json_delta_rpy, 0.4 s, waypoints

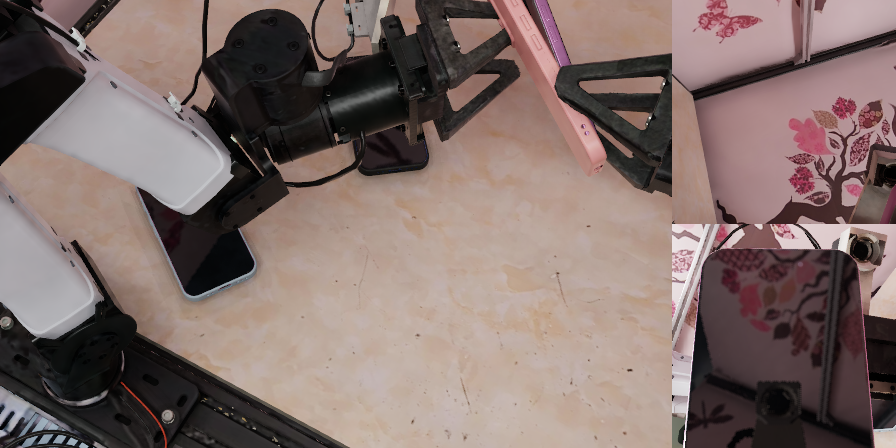R 255 13 276, -1 100 -5, 48 -4 -88, 74. L 317 80 227, 68 -72 17, -30 -6 95, 84. Camera -123 -10 702, 45 24 -86, 47 -88 0

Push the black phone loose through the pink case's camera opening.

{"right": {"position": {"x": -6.6, "y": 1.8, "z": -15.3}, "rotation": {"roll": -1.3, "pitch": 2.5, "yaw": 2.2}, "grip": 0.36}, "left": {"position": {"x": -0.2, "y": -0.4, "z": -0.6}, "rotation": {"roll": 0.0, "pitch": 0.3, "yaw": -0.1}, "grip": 0.92}}
